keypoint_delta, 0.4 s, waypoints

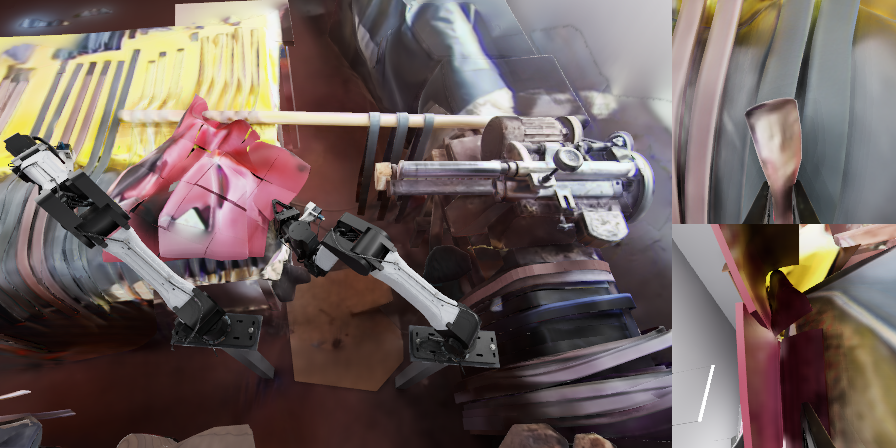R -178 906 591, -53 1 85, -18 98 -13, 25. L -736 827 576, -34 90 27, 93 29 23, 17. Camera 890, 1 86 50, 100 -1 0

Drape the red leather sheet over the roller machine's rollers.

R502503502502502501503493503 L499503501486495497517505504
